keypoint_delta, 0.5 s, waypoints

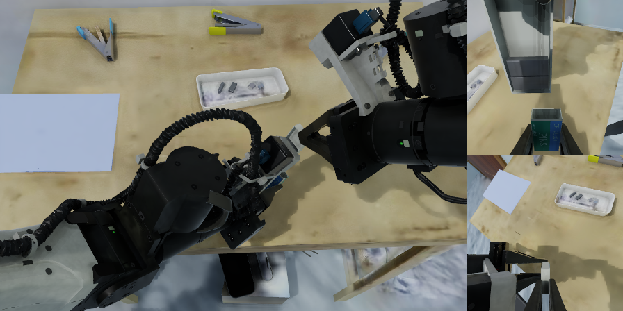R 89 373 217, -58 72 39, 77 31 57, 7. L 48 471 202, 69 49 53, 55 11 -82, 26. Camera 555, 1 89 45, 100 -1 0

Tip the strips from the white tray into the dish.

R490510551503501501497499495 L463501524476517519472519505
